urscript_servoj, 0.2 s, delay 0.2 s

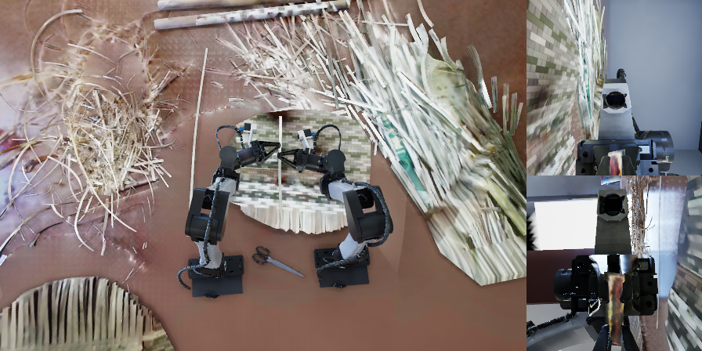R joints 8 109 38 70 -65 90, 363 -27 148, 29 96 -2, -3 -1 -100, 10. L joints -14 117 49 67 59 -90, 399 -18 146, 29 -96 -1, 2 0 100, 10. Camera 105 56 1088, 20 -2 -98, -7 -100 1
servoj([0.1408, 1.9075, 0.6590, 1.2168, -1.1373, 1.5714]) # right
rq_move(228) # right
servoj([-0.2416, 2.0392, 0.8558, 1.1669, 1.0297, -1.5786]) # left
rq_move(229) # left

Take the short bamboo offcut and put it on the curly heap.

servoj([0.1408, 1.9022, 0.6597, 1.2169, -1.1352, 1.5728]) # right
rq_move(147) # right
servoj([-0.2456, 2.0394, 0.8564, 1.1723, 1.0265, -1.5755]) # left
rq_move(255) # left
